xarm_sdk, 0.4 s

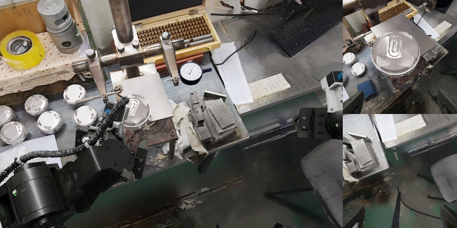R 279 -359 310, 45 1 -89, -2 -100 -3, 94. L 214 101 376, 73 -23 -64, -31 -95 -1, 94. Camera 13 5 924, 43 -1 -91, -1 -100 1
right.set_servo_cartesian([278.7, -359.0, 309.5, -178.4, -26.9, -1.8])
right.set_gripper_position(850)
left.set_servo_cartesian([213.5, 101.2, 375.8, -179.1, -50.2, -19.0])
left.set_gripper_position(850)

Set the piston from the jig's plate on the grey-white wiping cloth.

left.set_servo_cartesian([216.1, 102.1, 379.9, -179.6, -51.1, -17.6])
